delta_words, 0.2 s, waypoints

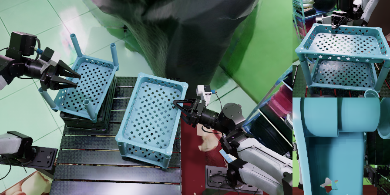R 107 774 391, -91 1 42, 2 100 0, 35. L -223 673 429, 96 21 -18, -18 -1 -98, 33. Camera 984, 0 88 48, 100 0 0

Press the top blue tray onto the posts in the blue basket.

R near 2 ccw 1 close 35 L right 0 open 1
